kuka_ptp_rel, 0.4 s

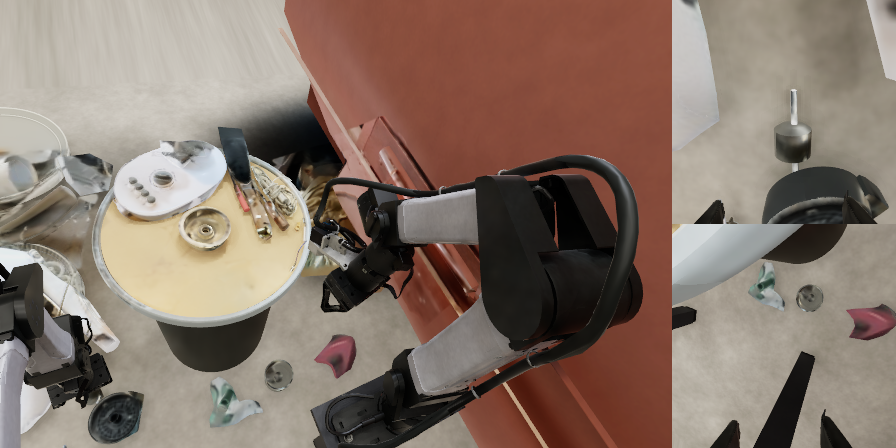R joints -14 91 32 -33 -18 -30, 203 -228 488, 6 30 -95, 29 -92 -27, 40. L joints -1 186 87 16 -7 -10, 336 244 113, 13 12 -98, 16 -98 -10, 62. Camera -1 25 1136, 44 -41 -80, -42 -88 22

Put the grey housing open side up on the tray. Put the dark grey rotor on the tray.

R: PTP_REL {A1 -9.21, A2 8.91, A3 -7.25, A4 12.43, A5 -2.91, A6 -19.70}
R: GRIP(55.1)
L: PTP_REL {A1 0.09, A2 0.27, A3 -0.41, A4 0.68, A5 0.11, A6 0.17}
L: GRIP(64.8)
